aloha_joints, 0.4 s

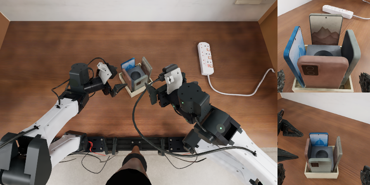R joints 46 39 45 -31 14 8, 216 -79 291, 78 48 -41, 51 -86 -3, 90. L joints -11 70 27 11 43 23, 289 77 161, 48 -79 -38, -85 -52 0, 90. Camera -17 -2 806, 34 -1 -94, 0 -100 1
[-0.189, 1.225, 0.475, 0.183, 0.758, 0.409, 1.00, 0.799, 0.681, 0.787, -0.541, 0.243, 0.146, 1.00]

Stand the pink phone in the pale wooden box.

[-0.104, 1.083, 0.646, -0.186, 0.849, 0.481, 1.00, 0.799, 0.681, 0.787, -0.541, 0.243, 0.146, 1.00]
